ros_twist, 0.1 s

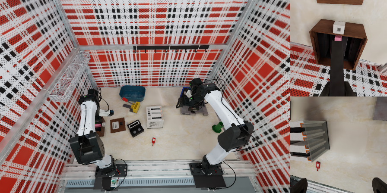R 330 -181 225, 17 33 -93, 0 -94 -34, 90. L 275 420 191, 10 29 -95, -97 -20 -16, 15. Camera -138 87 896, 65 -1 -76, -1 -100 0

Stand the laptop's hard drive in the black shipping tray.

right_twist: {linear: {x: 0.000, y: 0.000, z: 0.000}, angular: {x: 0.00, y: 0.00, z: 0.00}}
right_gripper: {position: 0.091}
left_twist: {linear: {x: -0.012, y: 0.016, z: -0.057}, angular: {x: 0.04, y: 0.18, z: -0.05}}
left_gripper: {position: 0.000}
